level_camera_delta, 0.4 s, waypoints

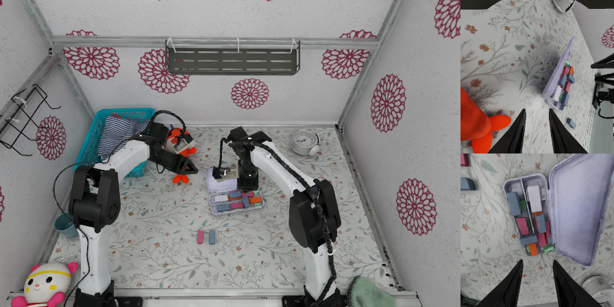R 55 761 471, -5 100 8, 3 -8 100, 45. L -139 785 553, 73 68 6, 58 -56 -59, 35. Camera 875, 0 78 63, 100 0 0

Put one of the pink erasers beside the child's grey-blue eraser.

R503501484490495494499 L504499492497502497499
